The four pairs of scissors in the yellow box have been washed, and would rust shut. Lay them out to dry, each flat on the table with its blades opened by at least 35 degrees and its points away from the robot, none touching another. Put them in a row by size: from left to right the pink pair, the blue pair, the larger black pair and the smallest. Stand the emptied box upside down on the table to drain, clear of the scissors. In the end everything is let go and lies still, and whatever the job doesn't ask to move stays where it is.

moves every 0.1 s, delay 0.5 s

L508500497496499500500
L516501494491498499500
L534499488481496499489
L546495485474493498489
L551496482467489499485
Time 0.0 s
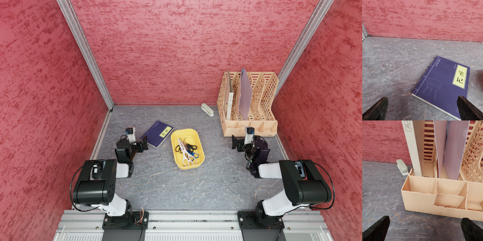C551 R584694382490526596599495511092 L439696383512531594599487492093

L548508475461486500491
L542521467455484502487
L539527461453483503492
L538527459452483504487
L538523457453483504491
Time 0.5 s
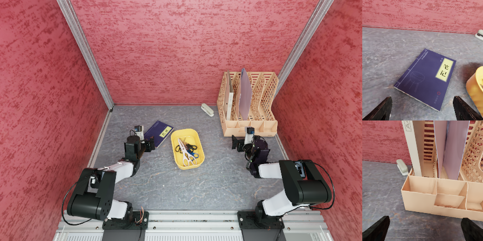C551 R584694382490526596599495511092 L454693381515544589598484491080

L539517457455484504487
L540513455455485504492
L542511453455486504488
L543509451454487504491
L536514452457489504490
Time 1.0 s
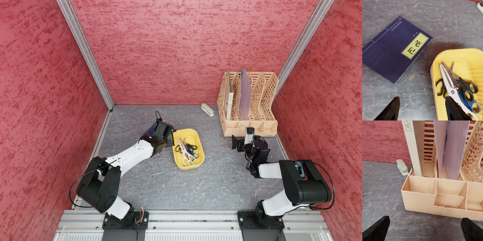C551 R584694382490526596599495511092 L480694376509579561598482509060

L528519454461490504494
L509523459470492505500
L498522468480495506500
L493513476487497505500
L493507483492498504500
